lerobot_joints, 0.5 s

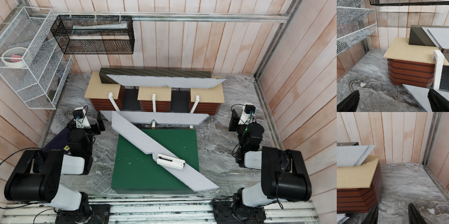R joints -8 86 17 61 -5 0, 383 -347 148, 99 -6 -13, -7 -100 -3, 42. L joints -1 88 14 67 -11 -2, 376 324 142, 98 16 -11, 16 -99 0, 91. Camera -123 -11 898, 56 -2 -83, -2 -100 1
{"right_j1.pos": -8.2, "right_j2.pos": 86.3, "right_j3.pos": 17.4, "right_j4.pos": 61.2, "right_j5.pos": -5.4, "right_j6.pos": 0.5, "right_grip.pos": 47, "left_j1.pos": -1.0, "left_j2.pos": 87.6, "left_j3.pos": 14.2, "left_j4.pos": 66.8, "left_j5.pos": -11.0, "left_j6.pos": -1.9, "left_grip.pos": 100}

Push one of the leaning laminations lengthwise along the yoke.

{"right_j1.pos": -3.5, "right_j2.pos": 96.4, "right_j3.pos": 60.7, "right_j4.pos": 12.2, "right_j5.pos": -1.2, "right_j6.pos": -0.8, "right_grip.pos": 0, "left_j1.pos": -1.0, "left_j2.pos": 87.6, "left_j3.pos": 14.2, "left_j4.pos": 66.8, "left_j5.pos": -11.0, "left_j6.pos": -1.9, "left_grip.pos": 100}
